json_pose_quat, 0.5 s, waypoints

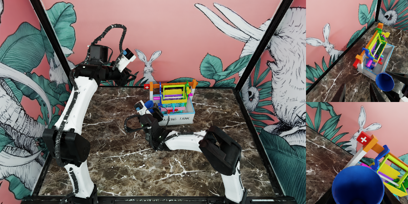R 411 52 188, 98 5 -17, 14 -82 55, 60. L 465 139 364, 55 -64 -54, -79 -61 -9, 35. Camera -136 48 887, 64 -1 -76, 0 -100 1
{"right": {"position": [0.411, 0.052, 0.188], "rotation": [0.173, 0.727, 0.241, 0.619], "gripper": 0.060}, "left": {"position": [0.465, 0.139, 0.364], "rotation": [0.177, 0.776, -0.407, 0.448], "gripper": 0.035}}

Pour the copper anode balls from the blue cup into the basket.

{"right": {"position": [0.399, 0.123, 0.153], "rotation": [0.004, 0.721, 0.201, 0.664], "gripper": 0.043}, "left": {"position": [0.465, 0.138, 0.364], "rotation": [0.177, 0.775, -0.409, 0.448], "gripper": 0.036}}
